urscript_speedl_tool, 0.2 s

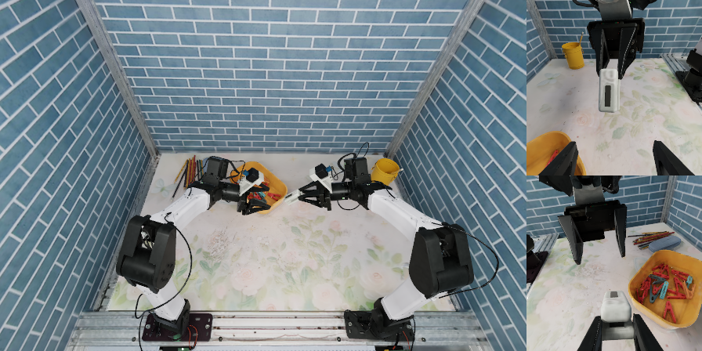R 140 662 477, -95 30 10, 13 8 99, 29. L 21 669 467, 96 28 2, 2 -1 -100, 69. Camera 881, 1 77 64, 100 -2 0

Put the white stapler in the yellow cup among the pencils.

speedl(in_tool([-0.011, 0.060, -0.095, -0.38, -0.09, 0.22]), a=5) # right
rq_move(255) # right
speedl(in_tool([-0.001, -0.001, -0.080, -0.05, 0.02, -0.01]), a=5) # left
rq_move(62) # left
